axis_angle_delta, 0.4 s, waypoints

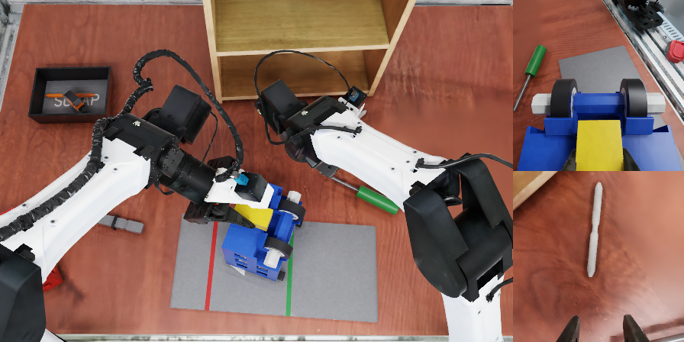R 395 -116 46, 36 -34 -87, -67 -74 2, 35. L 237 27 146, -27 -74 -62, -94 34 0, 30. Camera 22 22 855, 37 0 -93, 0 -100 0

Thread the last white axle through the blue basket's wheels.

right position: 2.0 -0.5 -0.4; rotation: -0.59 -0.68 -0.44 10.3; gripper: 3.4
left position: 0.0 0.0 0.0; rotation: -0.78 0.33 0.54 0.1; gripper: 0.0
